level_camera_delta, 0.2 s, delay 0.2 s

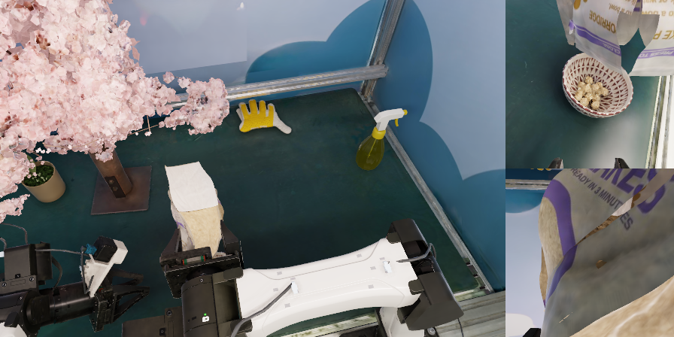R -80 519 265, -19 25 95, -98 2 -20, 67. L -209 669 231, 78 49 39, 58 -32 -75, 34. Camera 807, 0 80 60, 100 -1 0

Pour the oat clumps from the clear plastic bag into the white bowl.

R522487508508501494459 L500500500500500500501
